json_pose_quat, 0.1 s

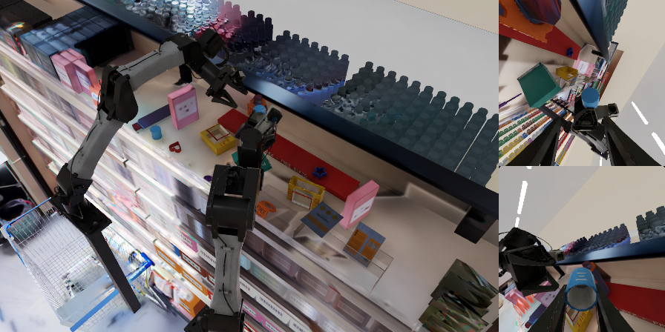R 496 9 241, 85 53 5, 48 -71 -51, 38. L 509 97 255, 11 -89 -44, 34 -38 86, 59. Camera -190 -532 1023, 50 42 -75, 64 -77 0
{"right": {"position": [0.496, 0.009, 0.241], "rotation": [0.379, -0.687, -0.006, -0.619], "gripper": 0.038}, "left": {"position": [0.509, 0.097, 0.255], "rotation": [0.529, 0.828, 0.177, -0.046], "gripper": 0.059}}

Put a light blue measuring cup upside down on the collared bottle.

{"right": {"position": [0.497, 0.017, 0.226], "rotation": [0.385, -0.677, -0.004, -0.627], "gripper": 0.033}, "left": {"position": [0.506, 0.086, 0.255], "rotation": [0.532, 0.826, 0.180, -0.060], "gripper": 0.058}}
